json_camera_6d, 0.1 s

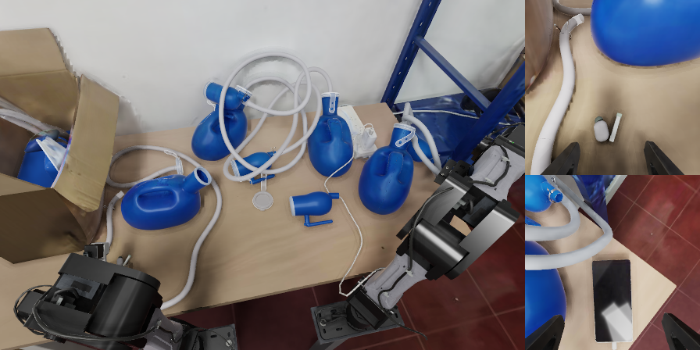R 511 42 775, 27 30 92, 75 54 -39, 92. L -370 237 771, 3 -32 95, 100 -1 -3, 59. Camera 793, 0 -60 -80
{"right": {"position": [0.511, 0.042, 0.775], "rotation": [0.611, -0.788, 0.080, 0.745, 0.538, -0.394], "gripper": 0.092}, "left": {"position": [-0.370, 0.237, 0.771], "rotation": [-0.024, -0.947, -0.321, 0.999, -0.015, -0.032], "gripper": 0.059}}

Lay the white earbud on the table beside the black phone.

{"right": {"position": [0.511, 0.042, 0.774], "rotation": [0.611, -0.788, 0.079, 0.746, 0.539, -0.392], "gripper": 0.092}, "left": {"position": [-0.371, 0.230, 0.792], "rotation": [-0.074, -0.945, -0.319, 0.995, -0.092, 0.040], "gripper": 0.059}}
